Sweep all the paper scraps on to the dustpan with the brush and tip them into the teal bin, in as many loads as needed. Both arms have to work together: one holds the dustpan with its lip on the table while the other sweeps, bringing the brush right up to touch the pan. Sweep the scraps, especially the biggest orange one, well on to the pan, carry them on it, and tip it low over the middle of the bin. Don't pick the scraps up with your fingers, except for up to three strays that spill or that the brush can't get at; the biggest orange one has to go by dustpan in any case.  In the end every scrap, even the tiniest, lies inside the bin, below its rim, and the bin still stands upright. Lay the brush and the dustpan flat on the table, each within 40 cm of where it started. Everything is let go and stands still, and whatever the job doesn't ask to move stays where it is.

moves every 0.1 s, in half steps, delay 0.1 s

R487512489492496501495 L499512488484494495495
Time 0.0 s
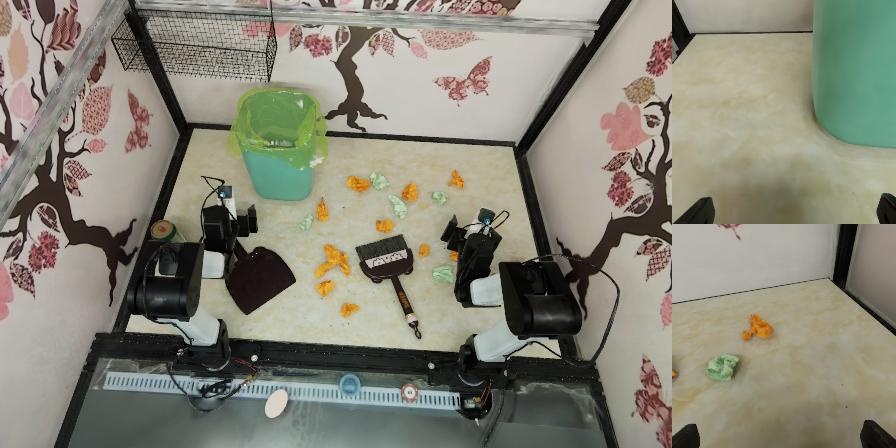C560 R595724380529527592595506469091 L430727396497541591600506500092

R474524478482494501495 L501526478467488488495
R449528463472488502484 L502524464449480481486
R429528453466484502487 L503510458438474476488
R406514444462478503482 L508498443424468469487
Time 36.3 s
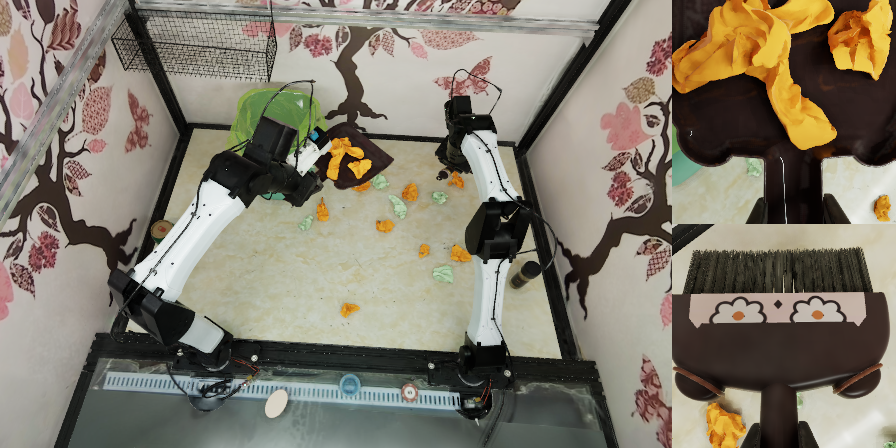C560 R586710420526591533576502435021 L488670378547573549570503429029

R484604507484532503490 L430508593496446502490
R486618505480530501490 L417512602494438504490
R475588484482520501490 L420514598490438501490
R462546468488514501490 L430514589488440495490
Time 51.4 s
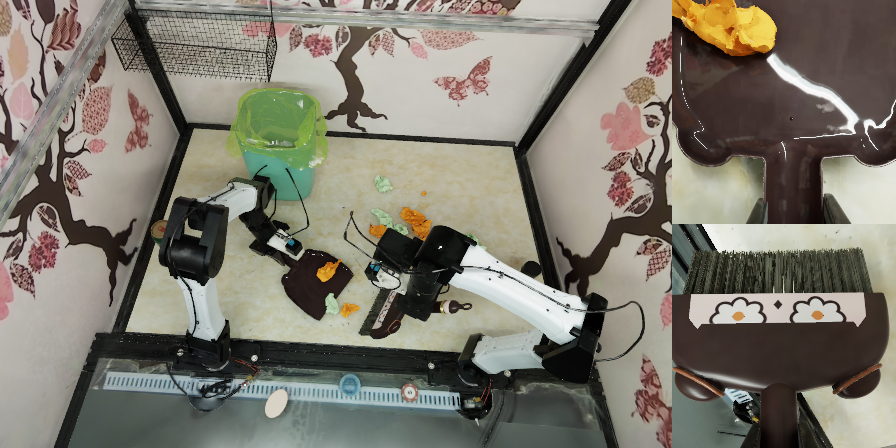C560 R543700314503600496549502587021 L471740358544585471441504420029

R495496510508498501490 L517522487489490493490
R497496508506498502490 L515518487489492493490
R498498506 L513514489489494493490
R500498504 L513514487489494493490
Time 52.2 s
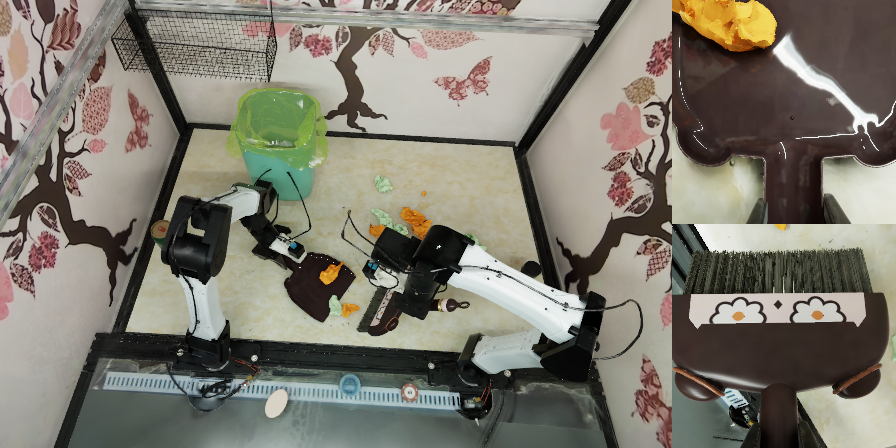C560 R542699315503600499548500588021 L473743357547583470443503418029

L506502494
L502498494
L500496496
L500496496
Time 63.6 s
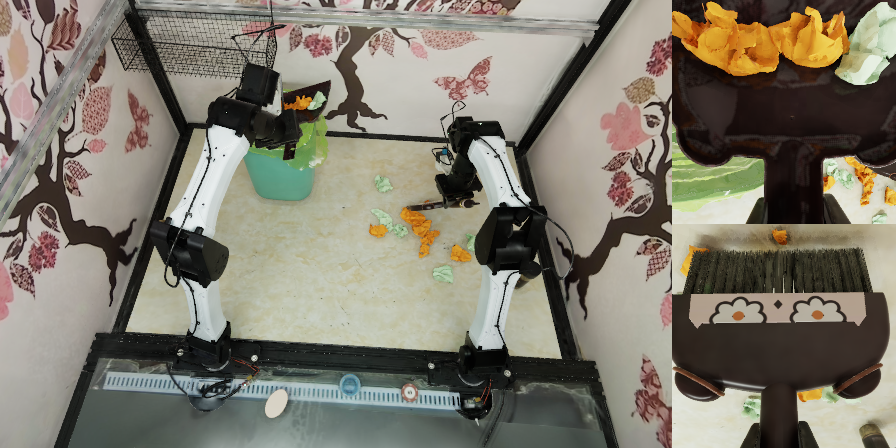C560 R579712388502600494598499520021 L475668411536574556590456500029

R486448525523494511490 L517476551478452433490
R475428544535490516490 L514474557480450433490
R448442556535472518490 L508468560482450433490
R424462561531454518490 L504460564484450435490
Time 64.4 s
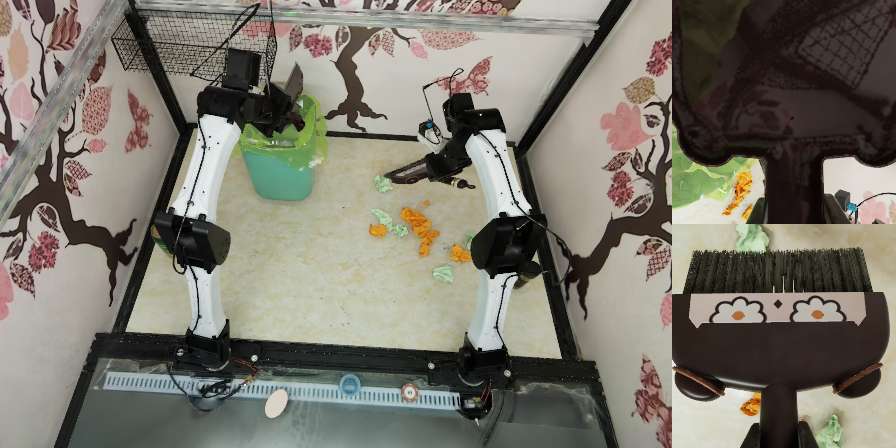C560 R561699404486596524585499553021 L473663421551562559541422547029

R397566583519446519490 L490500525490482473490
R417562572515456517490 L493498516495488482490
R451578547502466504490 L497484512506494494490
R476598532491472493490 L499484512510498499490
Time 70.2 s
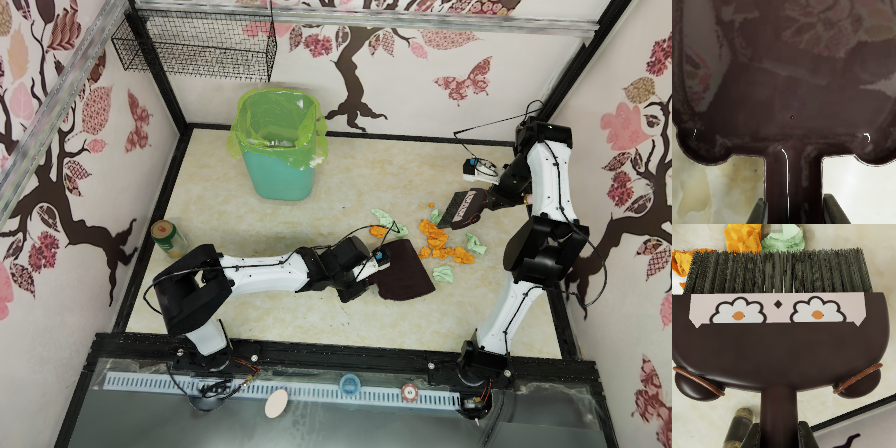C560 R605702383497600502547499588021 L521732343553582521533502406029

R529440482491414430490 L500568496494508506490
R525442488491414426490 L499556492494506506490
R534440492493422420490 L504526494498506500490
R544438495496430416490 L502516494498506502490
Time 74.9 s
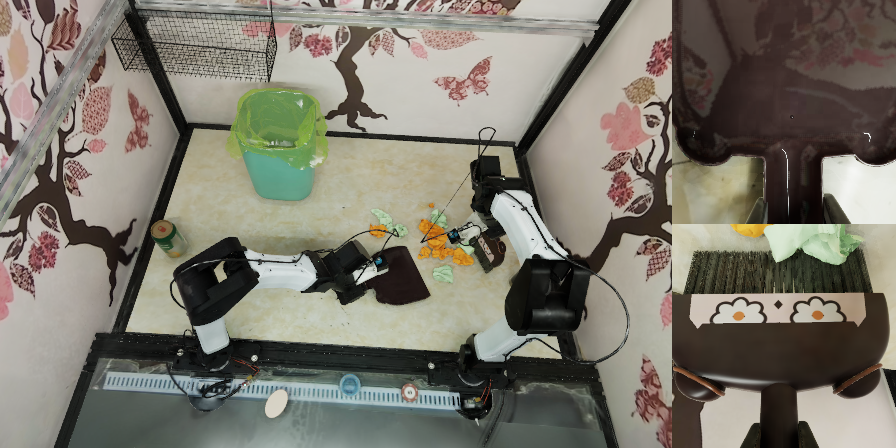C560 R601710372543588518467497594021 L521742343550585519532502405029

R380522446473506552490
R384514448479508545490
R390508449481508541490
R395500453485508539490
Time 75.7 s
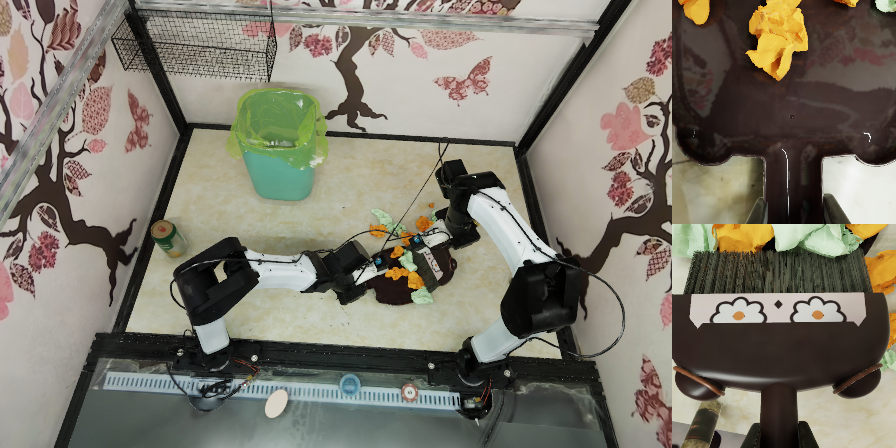C560 R571713361512599506467499594021 L521742343550584519532502405029

R442520466484506527490
R456524473487504519490
R471518480489504513490
R479512485491504513490
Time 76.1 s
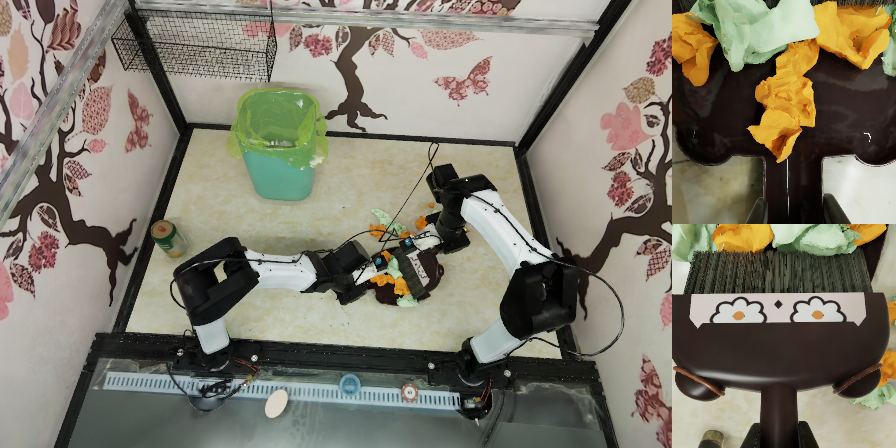C560 R566715358505600502467500594021 L521742343550584518532502405029

R483508485491504511490
R485508485491504509490
R505490488492502503490
R523474490494502496490
R546450495493500488490
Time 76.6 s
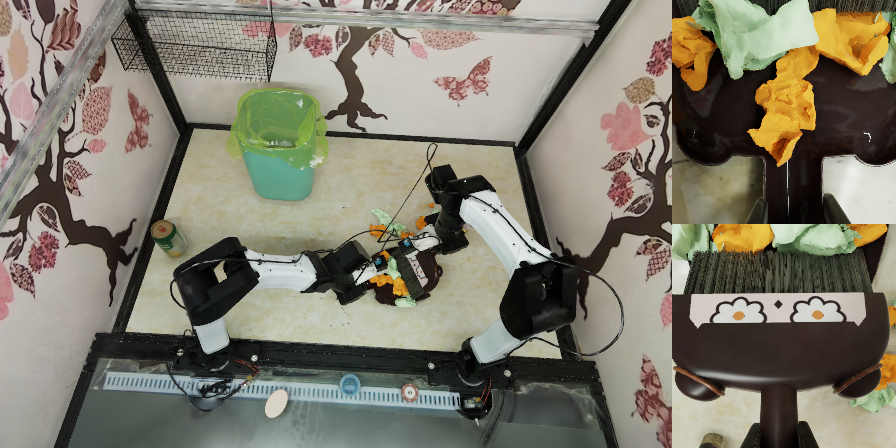C560 R567714358507600502467500594021 L521742343550584518532502405029

R560428498493500482490
R573414513494500474490
R580410521494500470490
R577430549495500462490
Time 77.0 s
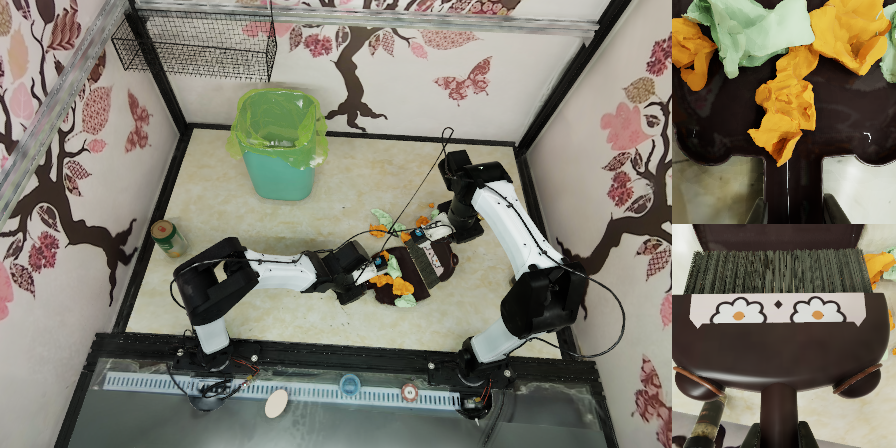C560 R576700363516598508468497595021 L521743343550585518532502405029

R571450571497502458490
R549472605504502446490 L496484504502504494490
R533480628512502437490 L495468508505506488490
R523490641518496435490 L481446519507504482490
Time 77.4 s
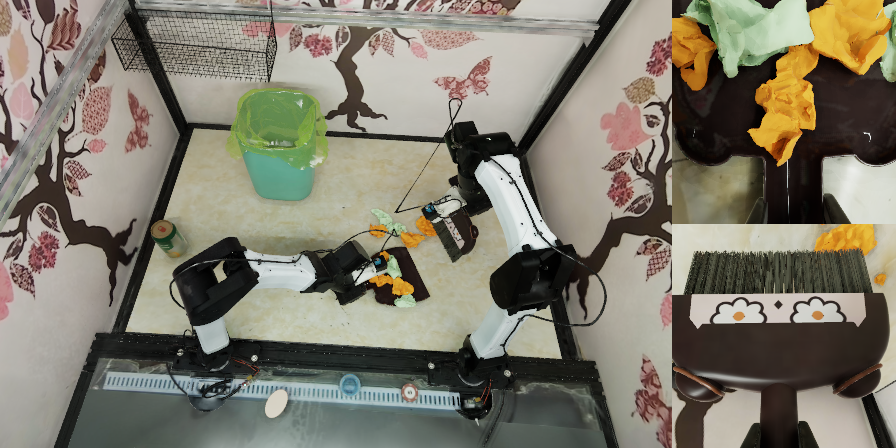C560 R583692380539591515468499595021 L519743342550585517530502405029

R516496643518490439490 L476426532508500475490
R534502626515490453490 L473384550510488473490
R552504615512492465490 L478346562512480473490
R548504583509494477490 L475318572515470477490
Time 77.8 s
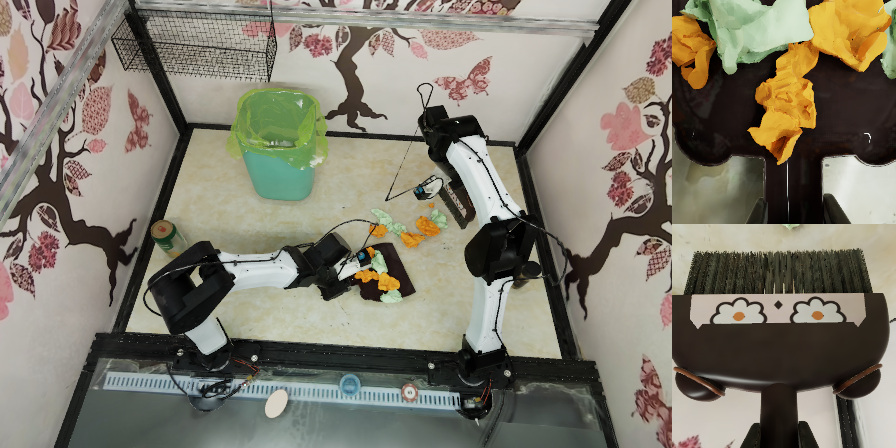C560 R583693400558577526461499592021 L508735346550585519535501406029

R542504563505496484490 L471304580515462481490
R527508540501498490490 L467300580515458483490
R514510529499498492490 L459306575513456485490
R503510516500498496490 L457318571511458485490
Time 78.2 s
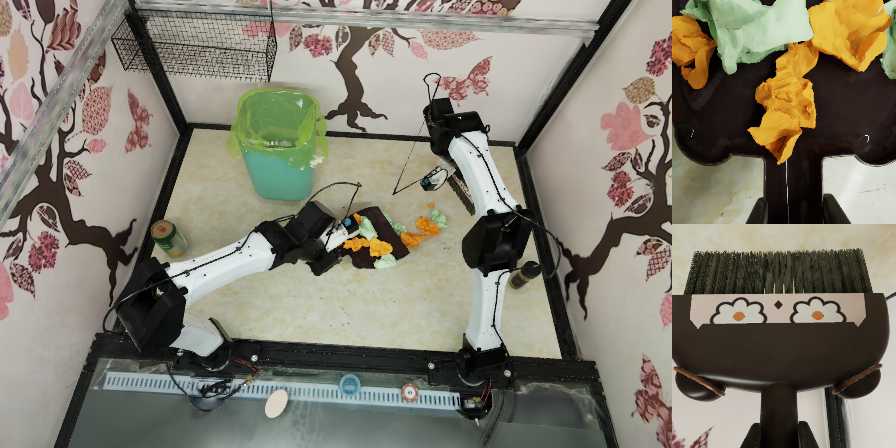C560 R588692407561573529460497591021 L501710356548582531551504414029

R496506506 L455322571509458487490
R496506504 L461330571511460485490
R500506504 L469338570513464485490
R500506504 L480368563513470485490
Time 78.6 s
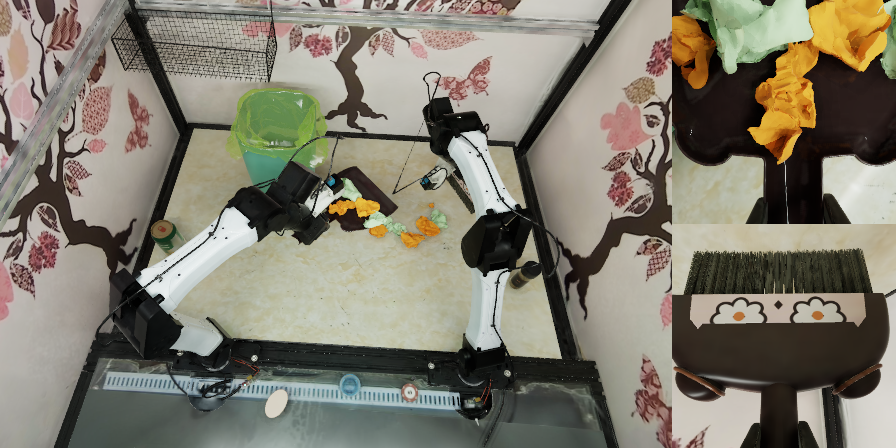C560 R587692407561573530459497591021 L493686366542580542565505424029

R502506504 L488388555513474485490
R502506504 L499408540513484483490
R502506504 L508414532513490481490
R502506504 L514428527515494481490
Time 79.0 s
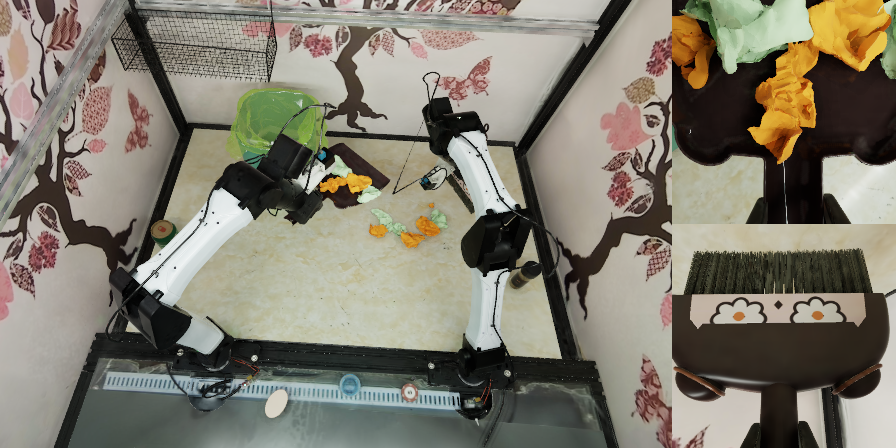C560 R587692407562573530459497591021 L489677369538581544571505429029

R502508502 L520438527515496479490
R502510500 L522444527515496479490
R500508500 L522444529517496479490
R500506500 L524442530519496479490
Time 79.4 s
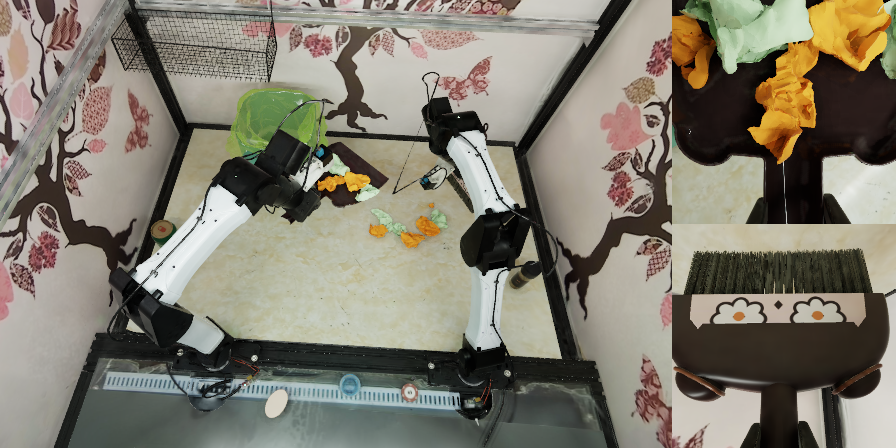C560 R588692408562573529459498591021 L488677369538582543571504429029

R500506500 L524442532519496479490
L524444532519496481490
L520456529517496483490
L518470523513498487490
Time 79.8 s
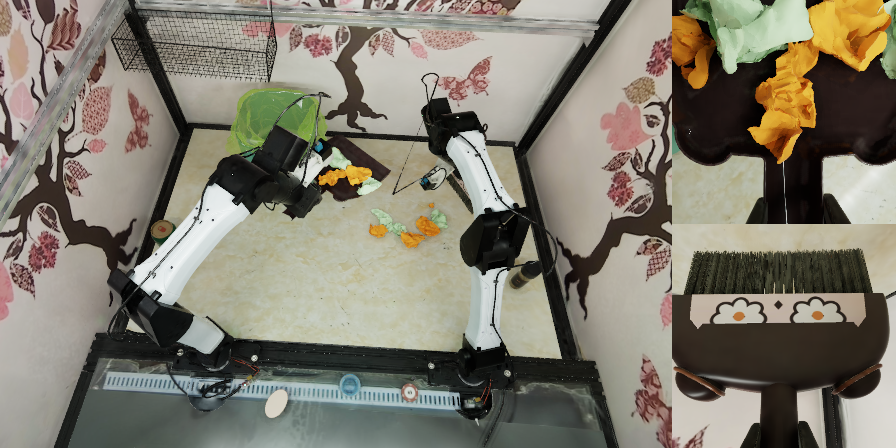C560 R587693408562573529460498591021 L490672371542578547572503431029

L513484517509498491490
L507488512506500496490
L504494506
hold
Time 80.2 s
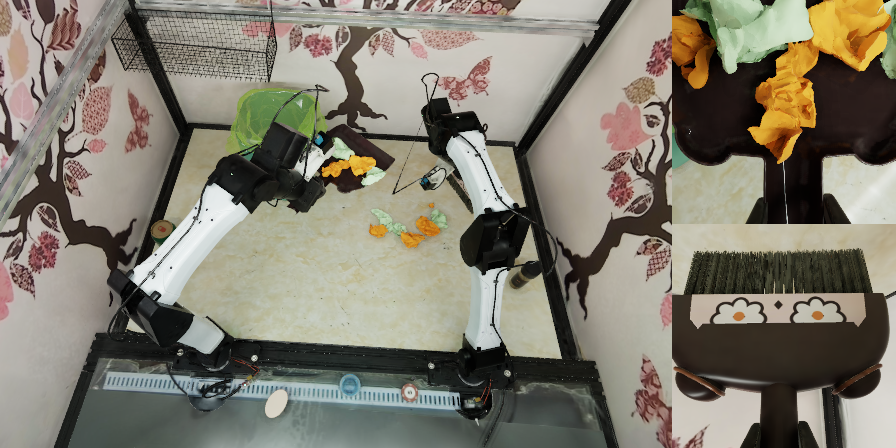C560 R587693408562573529460498591021 L491670373544575550573503431029

hold
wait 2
R499500486497496508490 L491502511500494502490
R498502474495496516490 L480504523498488502490
R498496470495496518490 L461508549496476504490
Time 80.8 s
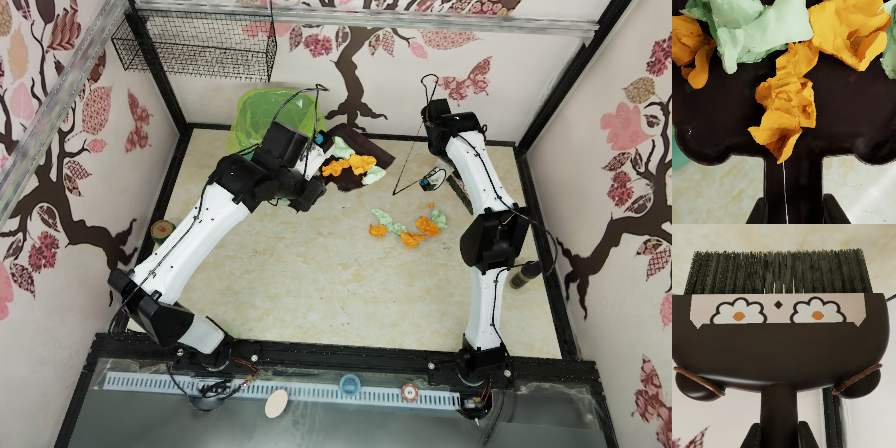C560 R587696406562574526459502591021 L491669374544575550573503432029

R496478472501496518490 L444510568494468504490
R501466486507498512490 L428516589490458507490
R506470496508500503490 L414520600488450507490
R504478500506500504490 L418522594484448505490
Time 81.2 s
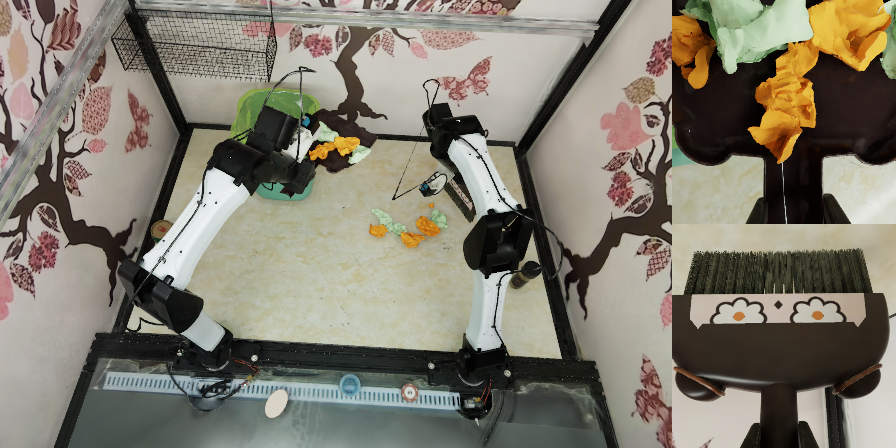C560 R587696404559577526459501591021 L480670392531576557587502450029

R504480500506500504490 L425526579480450501490
R504480500506500504490 L459518551471458482490
R504480500506500504490 L488512529466462464490
R504480500506500504490 L513504509461464451490
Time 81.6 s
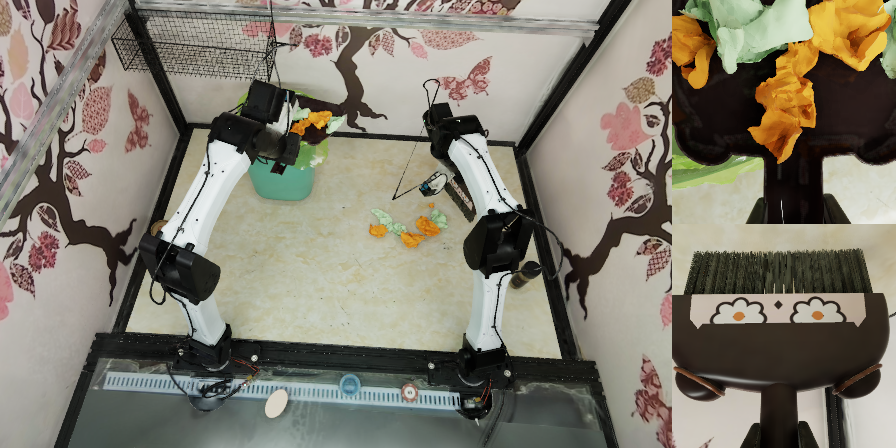C560 R587696404559577526459501591021 L473671404525578557595493469029

R504480500506500504490 L530500494456464441490
R504480500506500504490 L534494496456462439490
R502480500506500504490 L530492500456460439490
R500484500 L525492508458456439490
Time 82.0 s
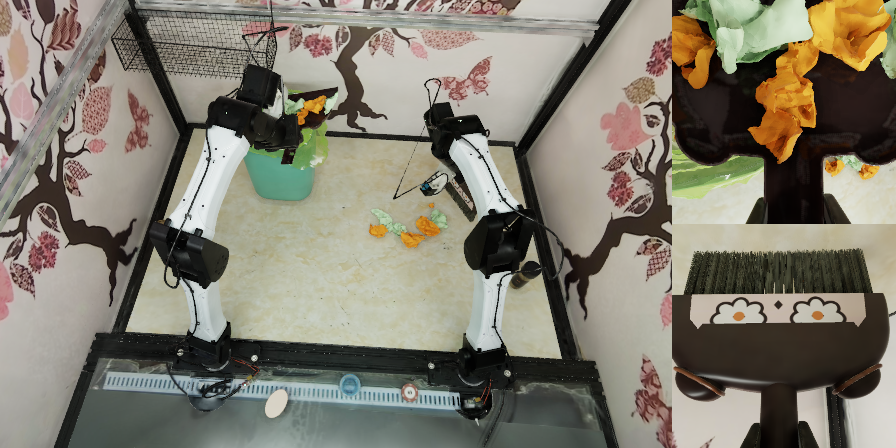C560 R588694404559576526459500591021 L477668408539576552590458493029

R498490502 L519492515458456441490
R496496502 L516490523462456438490
L514484533466456438490
L508484532466456438490
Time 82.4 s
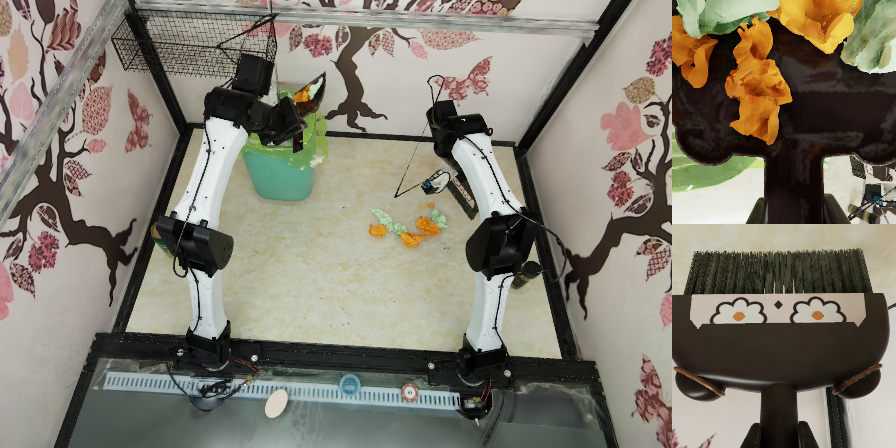C560 R588693403558577528459498591021 L477667413548572551576437517029

L506476536470456438490
L500484532468458440490
L496492528464460440490
L491496519466468448490
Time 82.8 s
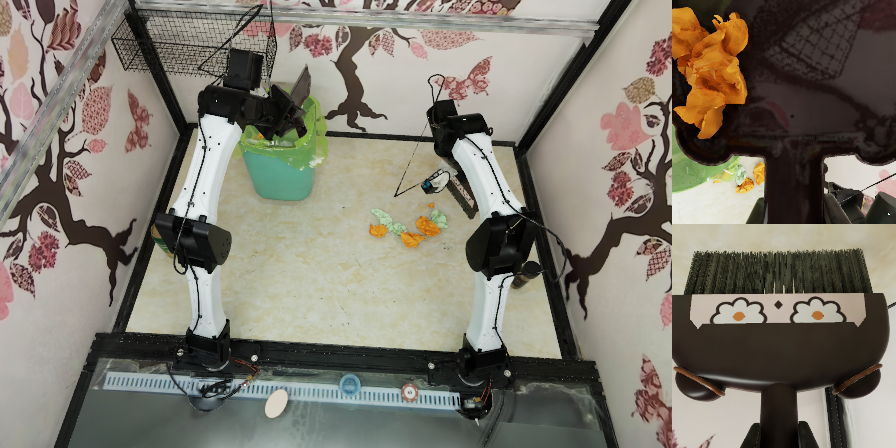C560 R588693404558577528459498591021 L476663418555563554549423541029

L486496507469474456490
L490492497478484467490
L491492491485490479490
L497496486491498489490
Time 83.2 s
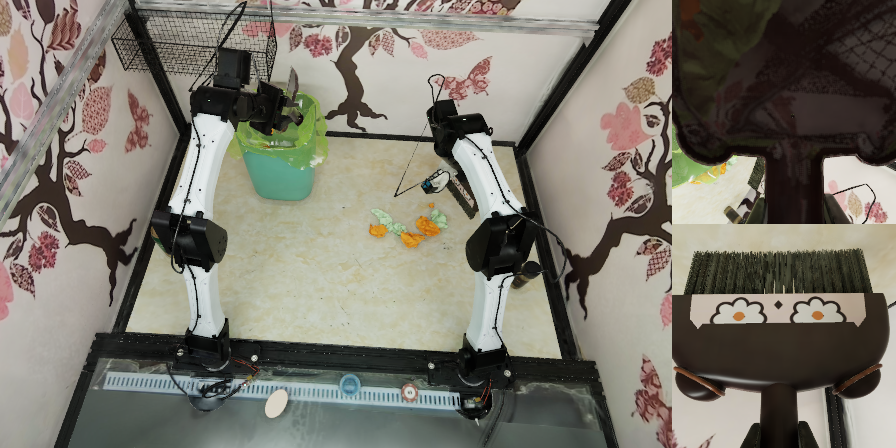C560 R588693404558577528459498591021 L473664420559560554529421555029

L499498482496502496490
L503500478503508508490
L504502472507512520490
L510512463514522535490
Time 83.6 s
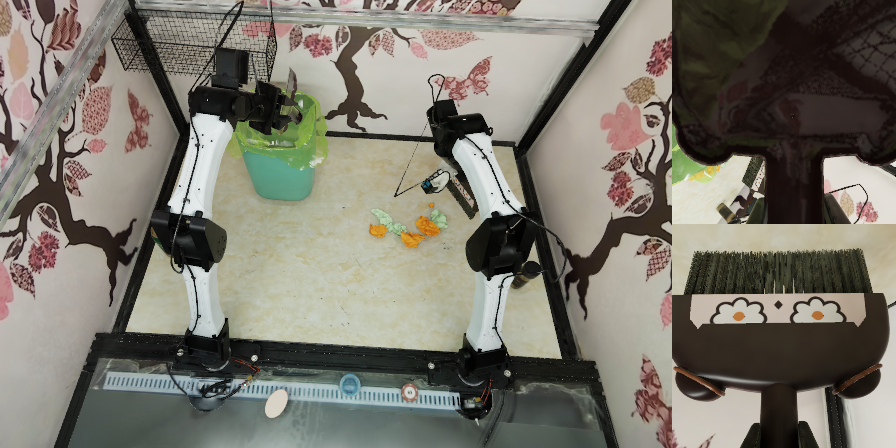C560 R588693404558577528459498591021 L473664420559560554532421553029

L513520457517530549490
L516508437530544566490
L513492425541554577490
L500516408540560588490
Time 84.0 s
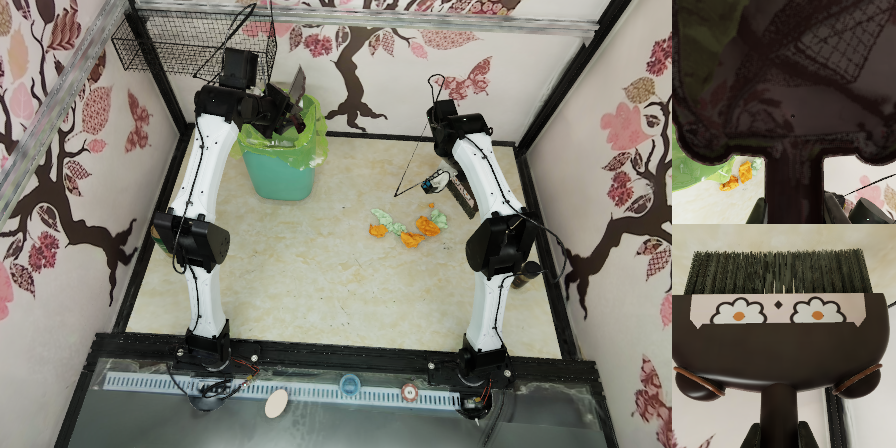C560 R588693404558577528459498591021 L477664416553566553557426535029

L489528389538564594490
L484526373542568591490
L484522373546572589490
L492520380549584575490
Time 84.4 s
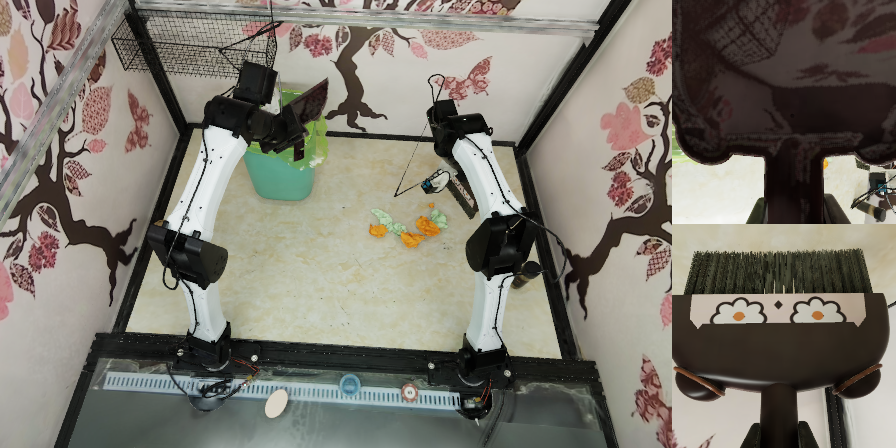C560 R588693404558577528459498591021 L479667397541576551590456492029

L503518392550596561490
L504518408549604545490
L505518418548608535490
L509526423544608527490
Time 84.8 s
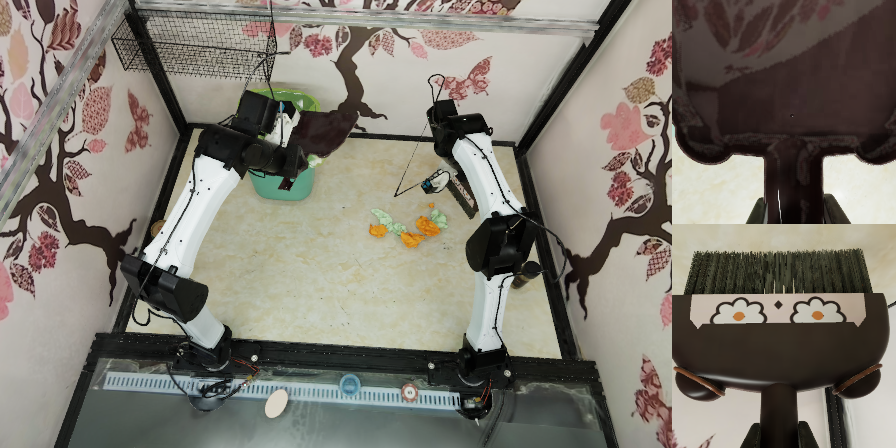C560 R588693404558577528459498591021 L480669384547575546583480449029

L511534425544606523490
L520562433535592518490
L524586440529580514490
L529618452519560511490
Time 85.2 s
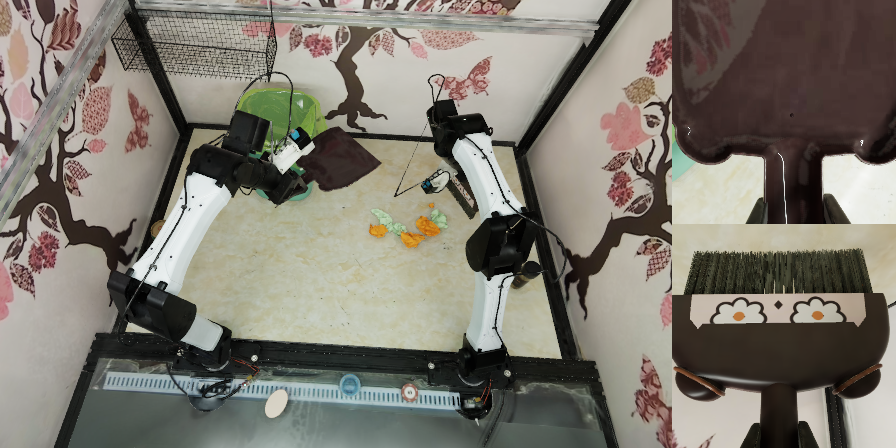C560 R588693404558577528459498591021 L482677375557574535554497416029

L534636464513546509490
L532660472507534510490
L529672480503528510490
L519672483501522510490
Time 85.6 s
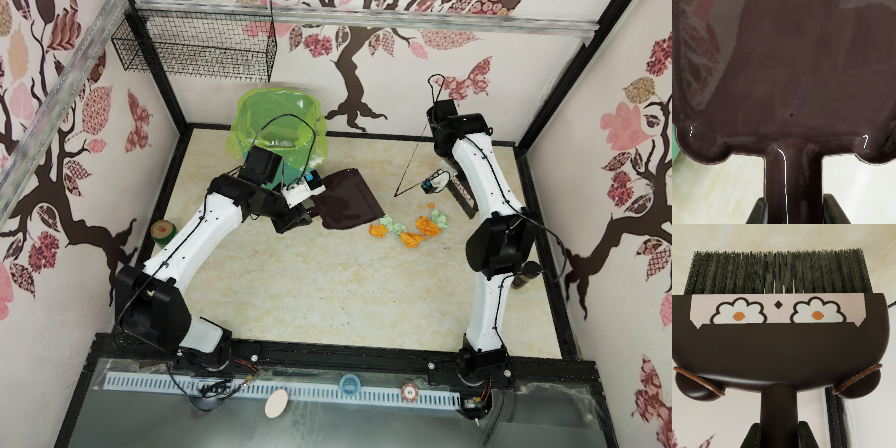C560 R588693404558577528459498591021 L486703369558578524538500407029

L515674485501520512490
L507664484499514514490
L501650482497512516490
L497620484497506514490
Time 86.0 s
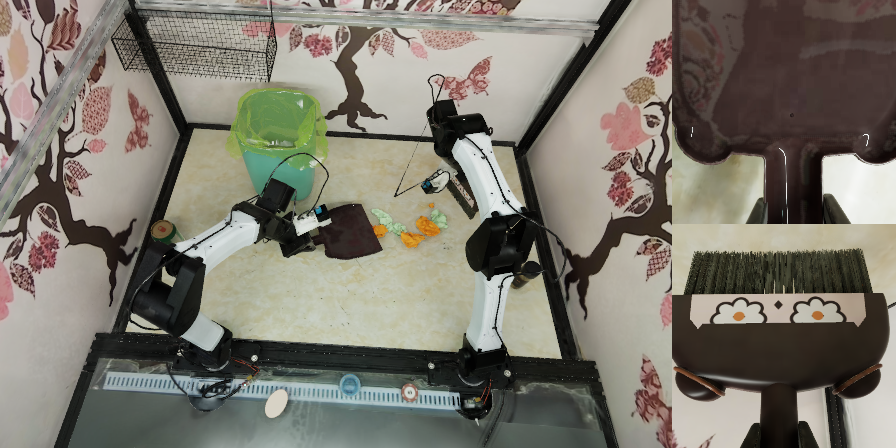C560 R588693404558577528459498591021 L487732366553584516531498405029

L493598482495504514490
L492562497499500510490
L491538511503496508490
L490524505502496506490
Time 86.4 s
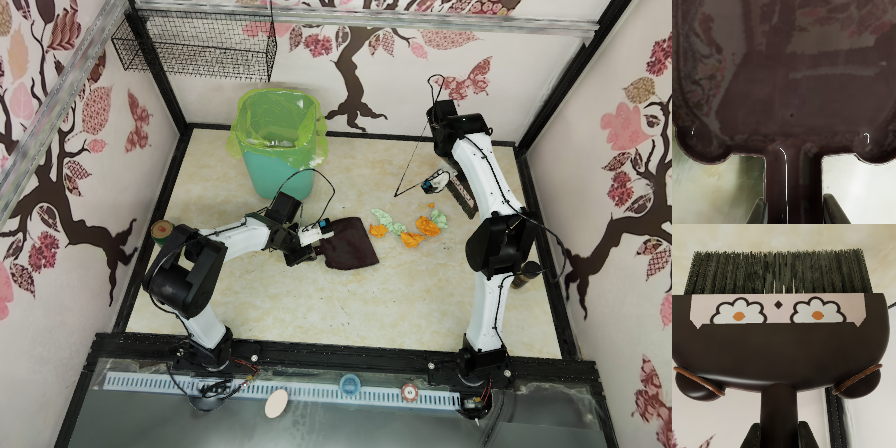C560 R588693404558577528459498591021 L488740367550585517531501405029

L490518495
L491518485496498504490
L489520479492500505490
L488520477490500507490
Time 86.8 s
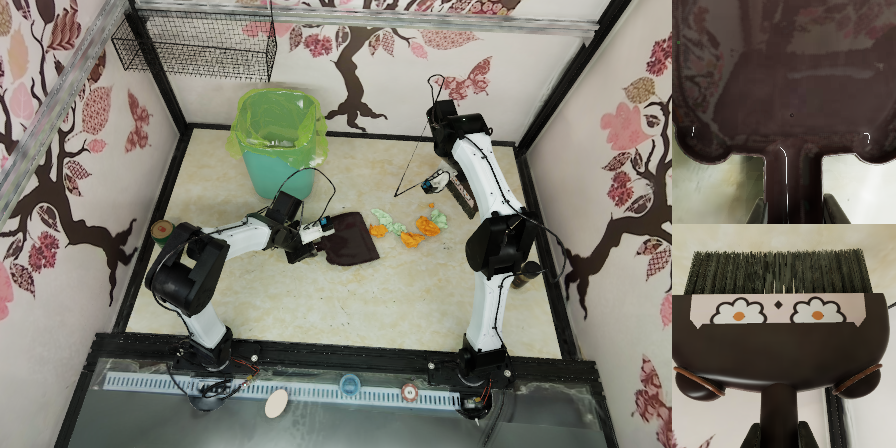C560 R588693404558577528459498591021 L488740370550584521532505405029

L488522473490500507490
L488522473490500507490
L488520477490500505490
L491512485492498503490
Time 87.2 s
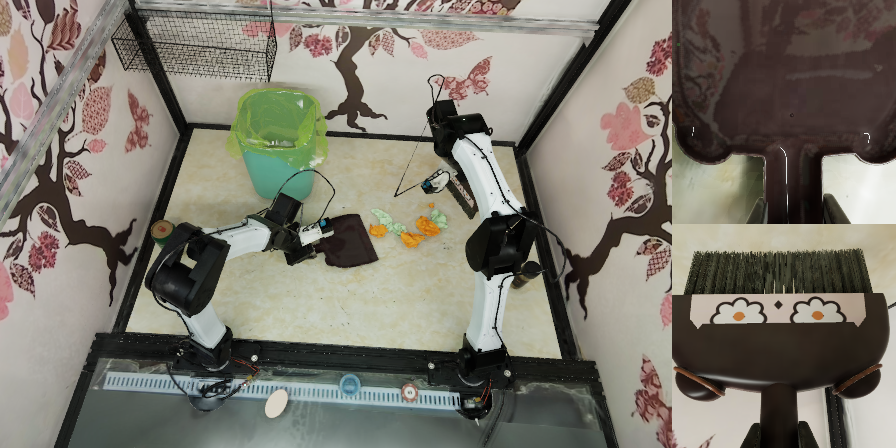C560 R588693404558577528459498591021 L487742368549585519532503405029

L495504492
L497504492
L497504492
L496504494
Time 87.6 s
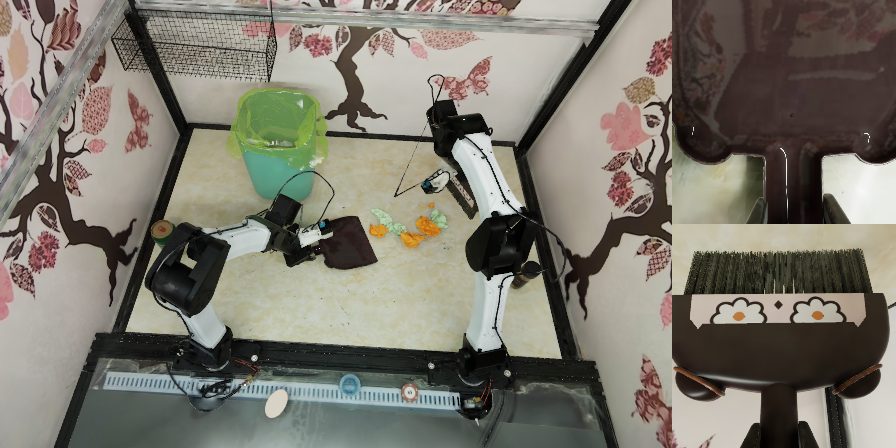C560 R588693404558577528459498591021 L487742368549585518533502405029

L496504494
L498504494
L498504494
L498504494
L498504494
L498504494
L498504496
L498502496
L498502496
L498502496
L498502496
L498502496
R502518506500502504490 L507488510508502497490
R503536512501504510490 L516472523520502493490
R507576516495508518490 L516470523520502493490
R513614515490512525490 L516468523520502495490
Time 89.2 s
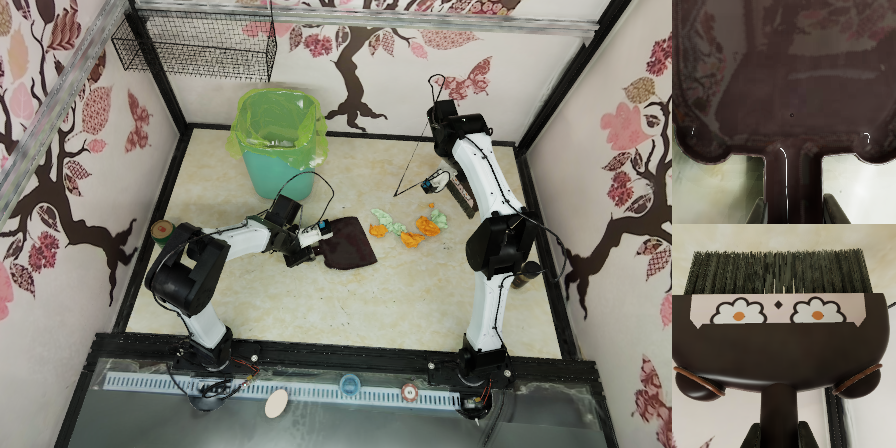C560 R589697405556579526461497592021 L487742367549585518533502405029

R517624509488514527490 L507486514512500499490
R514616503488514527490 L498504502502500504490
R483578491489508523490 L496504502
R455548481491504519490 L496504504
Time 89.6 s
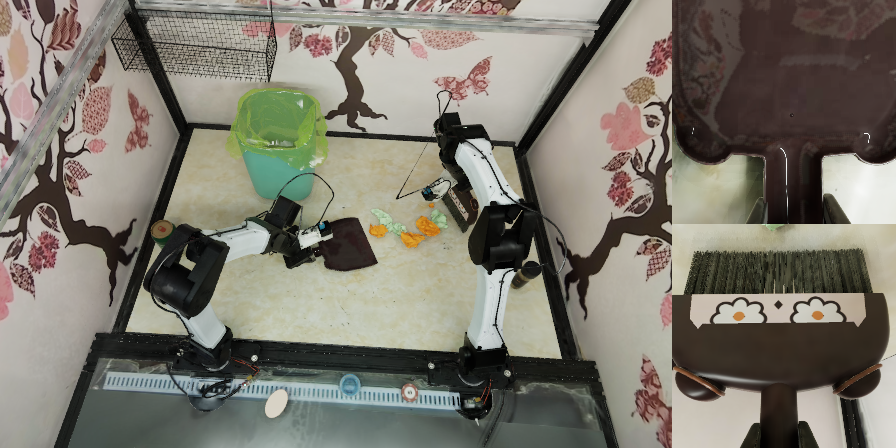C560 R593711405550585517468499595021 L487742366549585518532502405029

R436534468489502517490 L496502504
R421528457487500517490 L496502504
R412522448485500517490 L496502504
R408520440485500519490 L496502504
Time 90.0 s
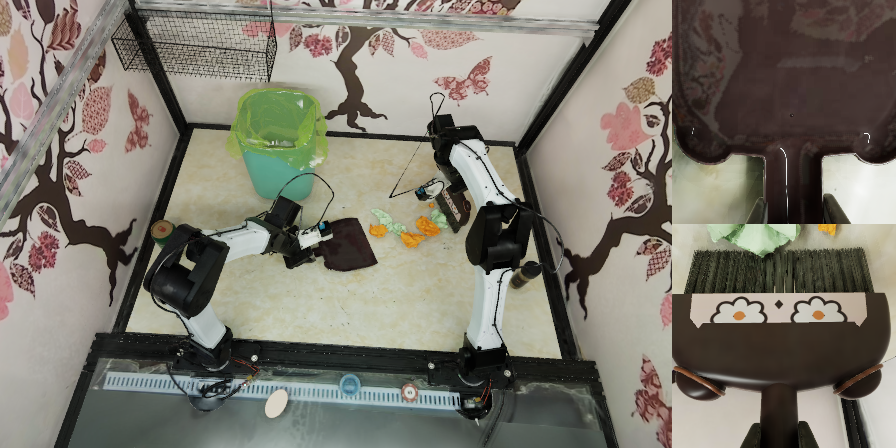C560 R586711404550585518469498595021 L487742366549585518532502405029

R400518437483502521490 L496502504
R393514435484500523490 L496502504
R389518433482502523490 L498502504
R387522433480502525490 L498502504
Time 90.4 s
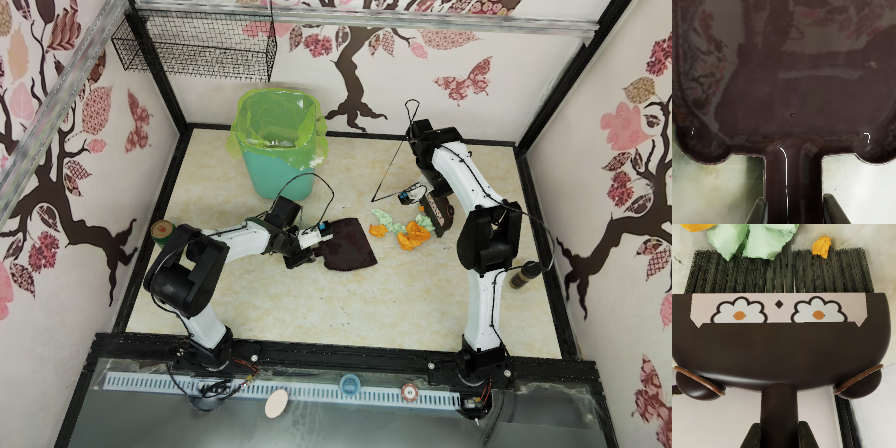C560 R573711399547586518468497595021 L487742366549585518532502405029

R387524433478502526490 L498502504
R394524437480504525490 L498502504
R402522440480504523490 L498502504
R406522440480504523490 L498502504
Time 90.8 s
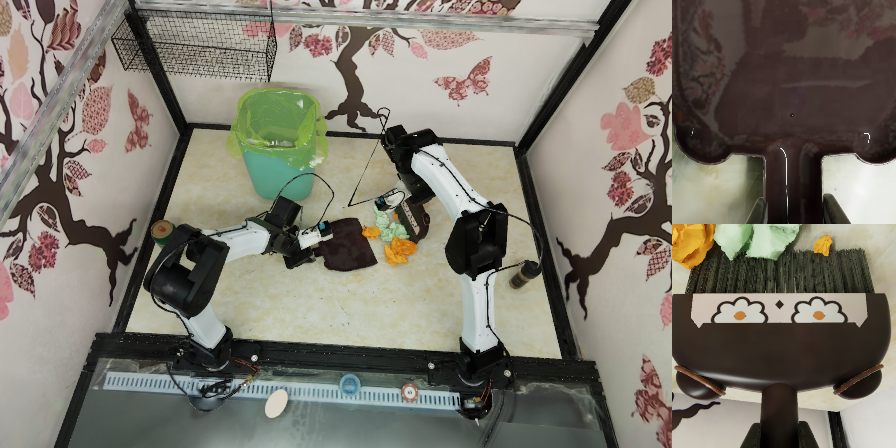C560 R555712392536592514467498594021 L487742366549585518532502405029

R408522444480504523490 L498502504
R412522446480504523490
R416522447478504524490
R422520449478504524490
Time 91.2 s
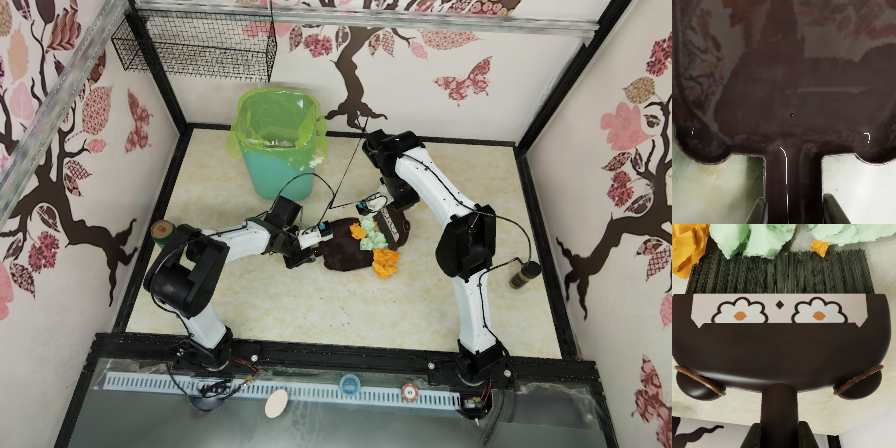C560 R544713388529595511467499594021 L487742367549585519532503405029

R425516451478502528490
R427512451478502530490
R439514460480502527490
R445516464482500527490
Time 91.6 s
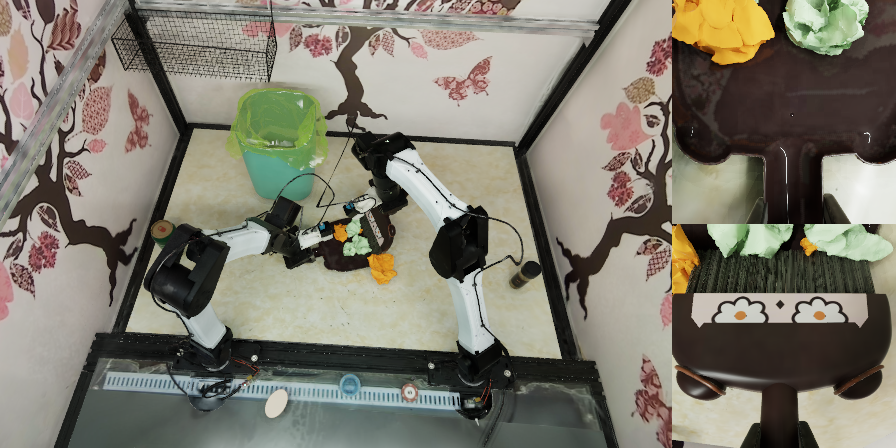C560 R535713385518598507468499595022 L487743366548586518532502405029

R473512482489498515490
R500502500500500506490
R506500502
R504500498
